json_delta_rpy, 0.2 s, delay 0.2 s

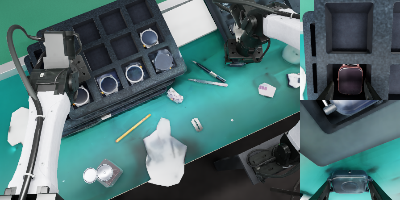R 321 -329 14, -3 0 -100, -40 -92 1, 60. L 450 165 136, 50 1 -87, 1 -100 -1, 46. Camera 100 77 851, 25 -11 -96, -41 -91 0

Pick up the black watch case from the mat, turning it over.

{"right": {"position": {"x": -2.1, "y": 2.4, "z": 22.5}, "rotation": {"roll": 1.5, "pitch": -2.3, "yaw": 2.3}, "grip": 0.59}, "left": {"position": {"x": -1.7, "y": 0.3, "z": 24.0}, "rotation": {"roll": -2.1, "pitch": -2.5, "yaw": -0.3}, "grip": 0.49}}
